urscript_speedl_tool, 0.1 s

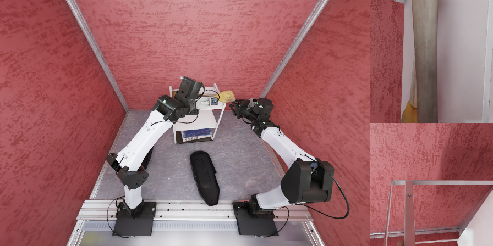R 283 469 546, -46 17 87, 16 98 -10, 33. L 51 381 461, 30 50 81, 12 82 -55, 14. Camera 797, 1 77 64, 100 -1 0

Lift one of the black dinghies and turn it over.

speedl(in_tool([-0.155, 0.189, -0.084, -0.77, -0.30, -0.51]), a=5) # right
rq_move(160) # right
speedl(in_tool([0.000, 0.000, 0.000, -0.02, 0.03, 0.02]), a=5) # left
rq_move(255) # left
